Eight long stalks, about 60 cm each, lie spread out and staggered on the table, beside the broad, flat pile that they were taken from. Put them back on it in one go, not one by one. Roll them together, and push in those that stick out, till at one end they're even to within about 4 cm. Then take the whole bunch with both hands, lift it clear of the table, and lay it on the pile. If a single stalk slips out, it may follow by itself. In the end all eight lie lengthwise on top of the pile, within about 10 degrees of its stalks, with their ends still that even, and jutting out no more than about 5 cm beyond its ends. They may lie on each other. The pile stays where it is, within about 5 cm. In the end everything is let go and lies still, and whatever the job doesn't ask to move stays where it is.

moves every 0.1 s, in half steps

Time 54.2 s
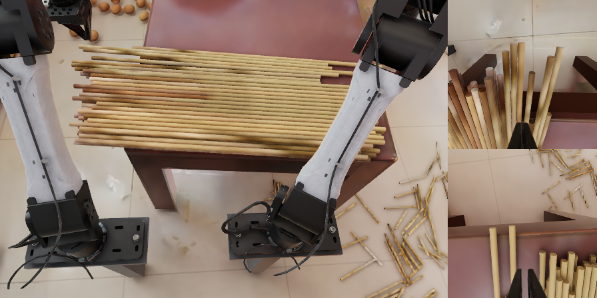C562 R602630384528596500497501400008 L424627389505600492497508600003

R578532525514492499500 L440530430477508492500
R577548522513492501500 L440536430478508490500
R560548520511492501500 L456538439478508490500
R556558522512492500500 L458548444482506492500
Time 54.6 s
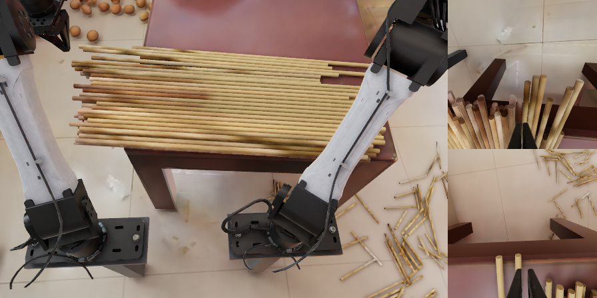C562 R612634384528596504496506400008 L413629383507599487497513599003

R551564524513492498500 L462560449483506493500
R537576520513492498500 L468580450483506493500
R519592511509494500500 L470584460489506496500
R509580505503494502500 L480568475490506497500
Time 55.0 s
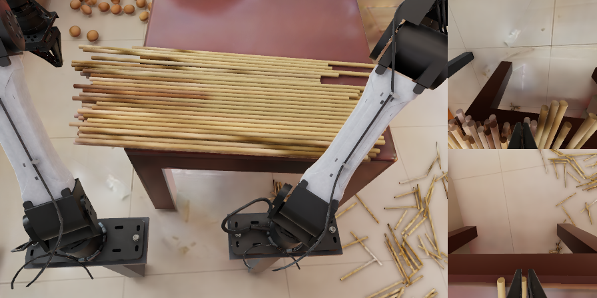C562 R616641386528595509497511401008 L408637377509598483498517599003

R501558510503494499500 L492568482492506498500
R498540515500494496500 L497568485492506498500
R494538510497496496500 L501574478488504498500
R485534506493496496500 L512564479488504498500
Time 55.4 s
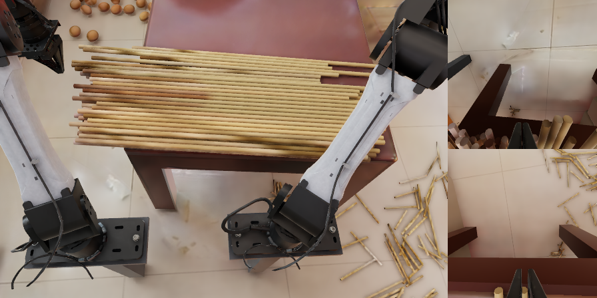C562 R617644386529595511497512401008 L408641377509598485499515599003

R478532506491496495500 L517556482489504496500
R479532504490496497500 L518550480489504496500
R483530502493498496500 L521544479489502496500
R489528499493500496500 L524540481489502496500
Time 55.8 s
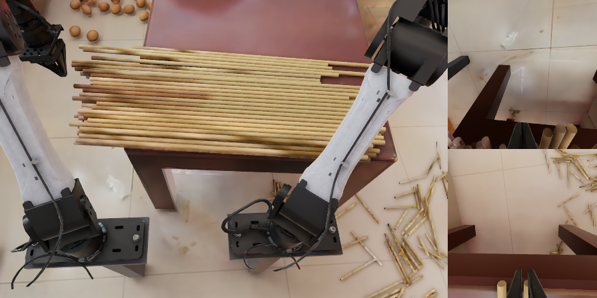C562 R613644388530595509500510400008 L409644377509598485500515599003

R491528495492502498500 L528534483489502496500
R494524499495500497500 L523530483489500496500
R495524497494500499500 L524528481489500496500
R497524498 L522528480489498496500
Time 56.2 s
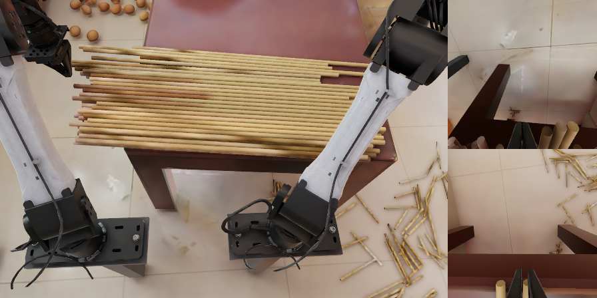C562 R613645388531595508499509400008 L411645377508598485500515599003

R497524496 L521526479489500496500
R497524498 L516524479490500497500
R497524498 L513522480490500497500
R497522498 L510522478490498497500
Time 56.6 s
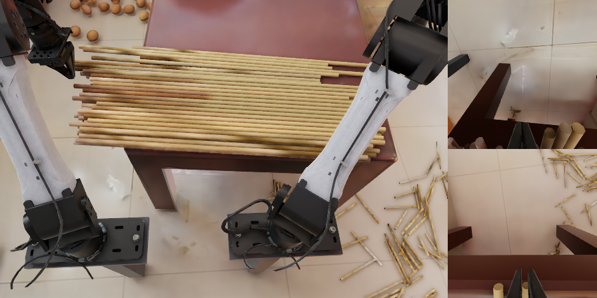C562 R613646387532595507499507400008 L412646377508598484500516599003

R498514499 L509518480491498495500
R501506498 L511518481491500495500
L509516484493500496500
L507512488494500499500
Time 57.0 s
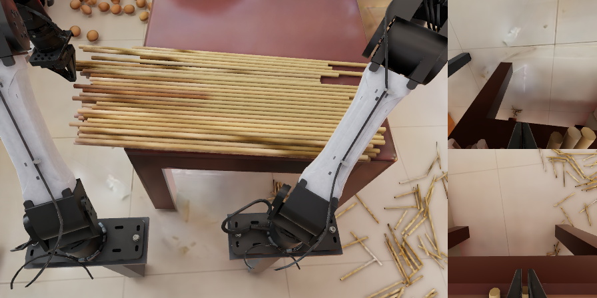C562 R612648387531595506499506400008 L413647376510598483500518598003

L505510491
L503508495
L500506496
L500506496
L499506497
L499506497
L499504497
L499504497
L499504497
L499504497
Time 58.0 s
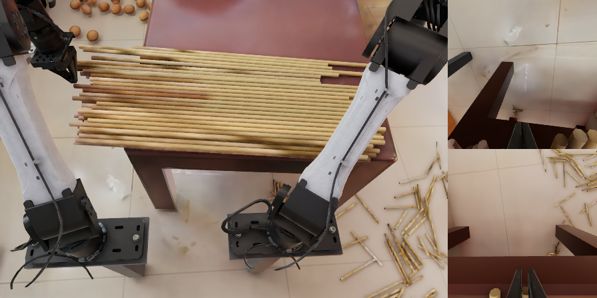C562 R612648387531595506499506400008 L413647375510598482500518598003

L499504497
hold
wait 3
R494498499497500498500
R488498498494502494500
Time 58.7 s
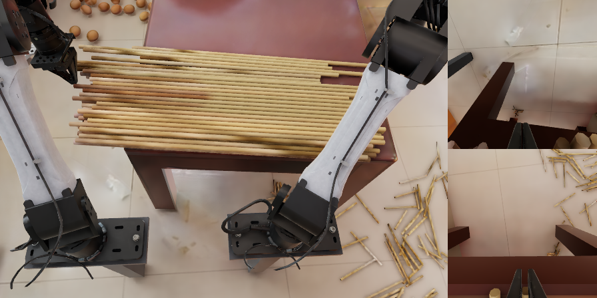C562 R612648387531595506499506400008 L413648375510598481500519598003

R481498496491502495500
R471498498491502495500
R464496498490500497500
R461496496489502499500
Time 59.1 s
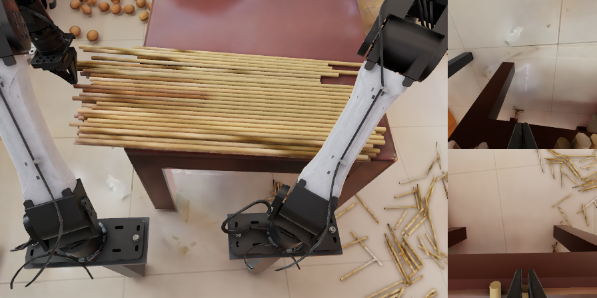C562 R609648388534594503500503400008 L413648375510598481500519598003

R455494495488502498500
R452494496488502498500
R447492496489504499500
R438494495487502502500
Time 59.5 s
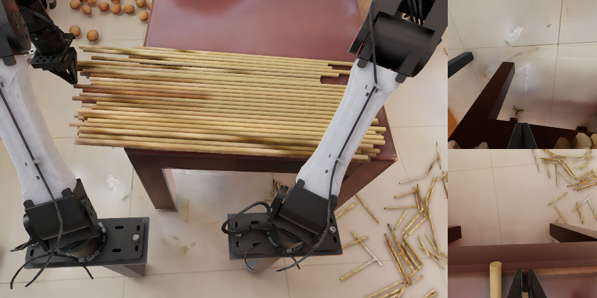C562 R605648388536593499499499400008 L413648375510598481500519598003

R432496494488502505500
R430496493488502505500
R433496493490504506500
R434496491489504508500
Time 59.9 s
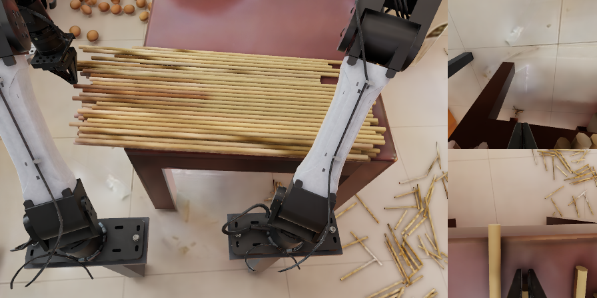C562 R595648389536593494500494400008 L413648375510598481500519598003

R434496491489504508500
R434496491491504509500
R435496494493504508500
R437496494493502508500
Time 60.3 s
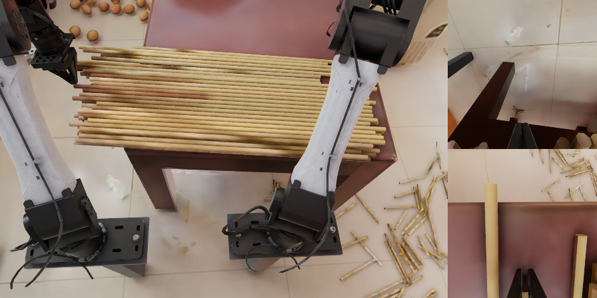C562 R586648389535593491500491400008 L413648375510598481500519598003

R438496493493504508500
R438498493493504508500
R441498490493504508500
R445498492493502508500
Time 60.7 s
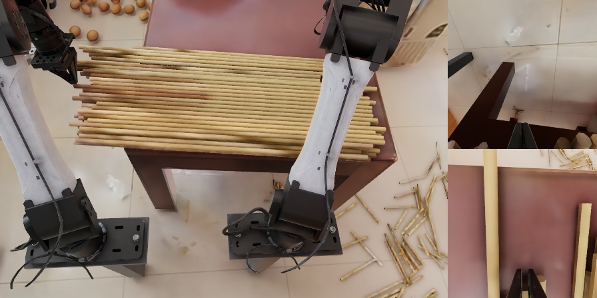C562 R579648390534593490500489401008 L413648375510598481500519598003

R452498492495502509500
R457496490495502509500
R462498490495502509500
R462498490495502509500
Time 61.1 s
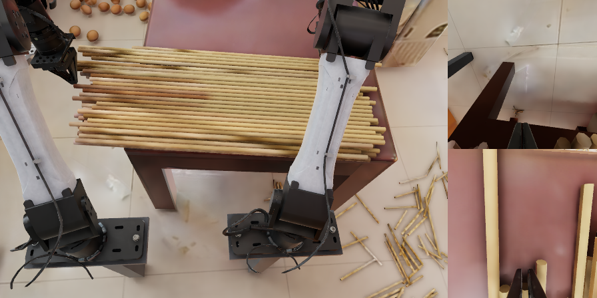C562 R575648390533594489500489401008 L413648375510598481500519598003

R468498491496502507500
R474498490496502507500
R484490491494502506500
R492484489494500506500
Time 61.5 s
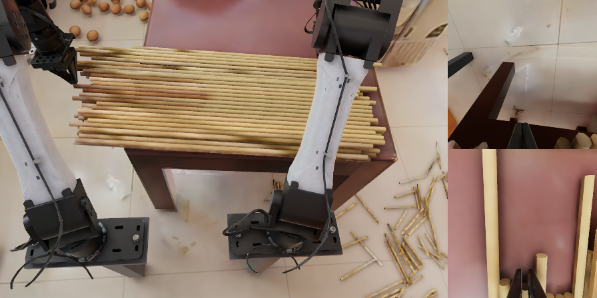C562 R574648390533594488499488401008 L413648375510598481500519598003

R500466488493500508500
R508450493494500506500
R512436500
R513432498498500503500
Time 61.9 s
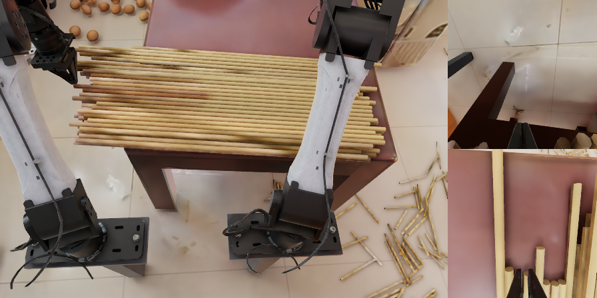C562 R575641391532594490499489401008 L413648375510598481500519598003

R507444488495500504500
R501458482493498505500
R517466486497496505500
R534470496502496505500
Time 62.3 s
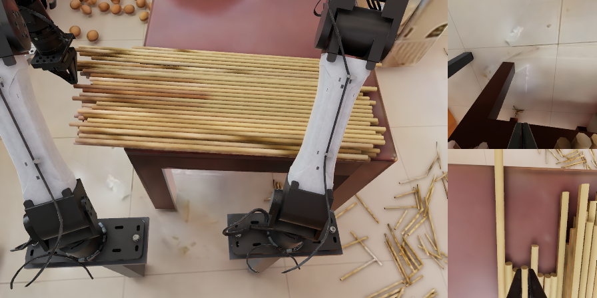C562 R576637391532594488499488401008 L413648375510598481500519598003

R562470500509496505500
R580468504513496505500
R572474506513496505500
R574472516519494504500
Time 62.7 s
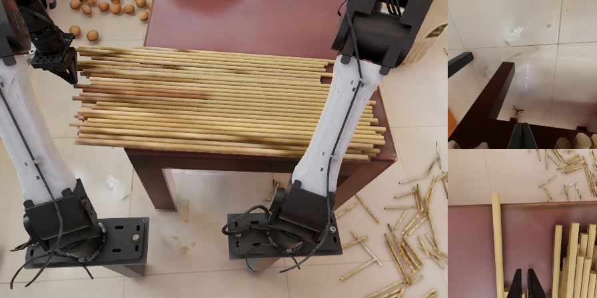C562 R589636389530595491498491400008 L413648375510598481500519598003

R574474523521494503500
R565478523519492504500
R570484526520492502500
R579496523520494502500
